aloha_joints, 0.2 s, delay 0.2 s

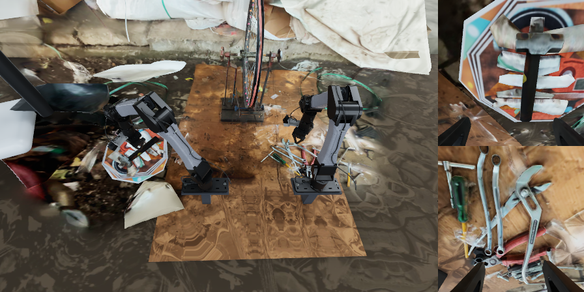R joints -1 106 58 -42 1 -51, 299 -247 130, -1 0 -100, 77 -64 0, 63. L joints 57 127 99 -58 1 -85, 233 624 164, 3 5 -100, 62 79 6, 91. Camera -496 191 1057, 62 0 -78, 0 -100 0
[1.003, 2.217, 1.724, -1.004, 0.010, -1.475, 0.99, -0.009, 1.846, 1.010, -0.730, 0.014, -0.883, 0.69]

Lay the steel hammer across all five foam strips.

[1.000, 2.199, 1.703, -1.054, 0.013, -1.478, 1.00, -0.009, 1.846, 1.010, -0.730, 0.014, -0.883, 0.68]
